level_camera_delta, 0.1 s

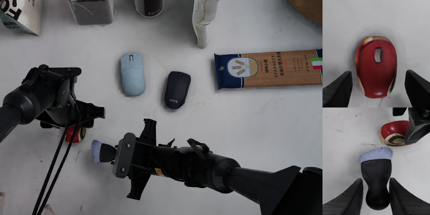R -88 918 187, -69 69 22, 21 -11 97, 28. L -199 944 268, 2 100 -2, 100 -2 0, 61. Camera 987, 0 95 31, 100 0 0

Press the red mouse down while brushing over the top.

R500500500500500500472 L486487495501500473476
